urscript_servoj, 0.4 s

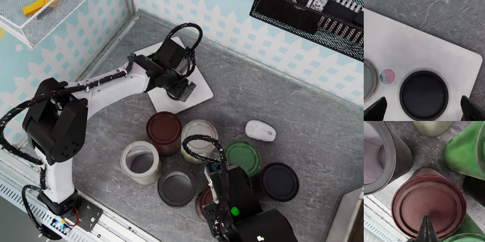R joints 49 86 76 -69 0 0, 198 -79 157, 13 15 -98, 75 -66 0, 0. L joints -11 118 88 -30 0 0, 502 207 63, 49 -9 -86, -19 -98 -1, 99. Camera 135 5 762, 33 17 -93, 48 -88 2
servoj([0.8557, 1.4935, 1.3267, -1.2019, 0.0063, 0.0060]) # right
rq_move(255) # right
servoj([-0.1922, 2.0564, 1.5431, -0.5174, -0.0019, -0.0010]) # left
rq_move(3) # left

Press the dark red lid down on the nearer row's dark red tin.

servoj([0.8493, 1.5180, 1.2676, -1.2226, 0.0031, 0.0020]) # right
servoj([-0.1918, 2.0972, 1.5086, -0.4643, -0.0033, 0.0028]) # left
rq_move(0) # left
